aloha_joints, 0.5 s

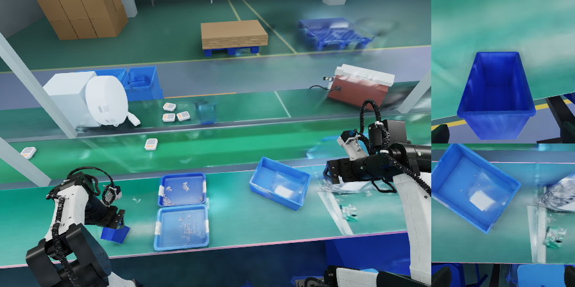R joints -13 76 98 -84 -6 -12, 272 -354 316, 47 0 -88, 2 -100 0, 94. L joints 29 95 75 -72 0 42, 251 449 120, -3 -2 -100, -22 -98 2, 92. Camera -54 51 850, 68 -2 -74, -7 -100 -3
[0.512, 1.664, 1.311, -1.251, 0.005, 0.731, 0.98, -0.229, 1.335, 1.708, -1.467, -0.109, -0.217, 1.00]

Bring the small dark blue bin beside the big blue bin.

[0.511, 1.703, 1.189, -1.065, 0.000, 0.718, 1.00, -0.229, 1.335, 1.708, -1.467, -0.109, -0.217, 1.00]
